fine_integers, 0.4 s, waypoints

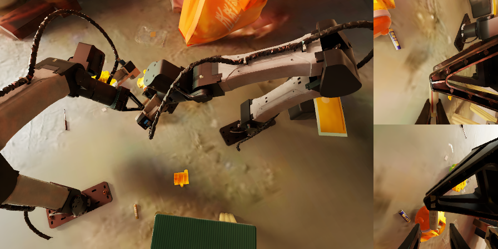R 189 -31 133, 49 49 -72, 63 38 68, 37. L 175 10 128, -38 -64 -67, -60 -38 70, 8. Camera -122 -20 701, 30 -13 -94, -42 -91 -1
18919,-3059,13336,12608,24105,10424,3737,17509,950,12775,20927,-9661,-1026,836

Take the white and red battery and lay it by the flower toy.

9797,3305,14189,9178,28318,6598,3804,28453,8283,12137,24956,-8076,2205,0
